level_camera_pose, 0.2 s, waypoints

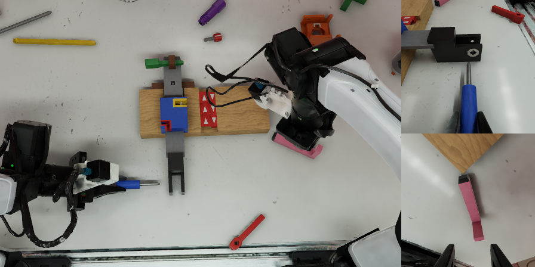R 223 762 245, 19 98 -8, 62 -6 78, 39. L -123 828 162, 87 49 4, 4 1 -100, 16. Camera 854, 4 95 31, 100 -4 0
R556690311519598492562494578039 L469707290587549504504501400016

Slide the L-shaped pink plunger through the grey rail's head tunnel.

R563689309524596489542500591038 L469707290587549504504501400000
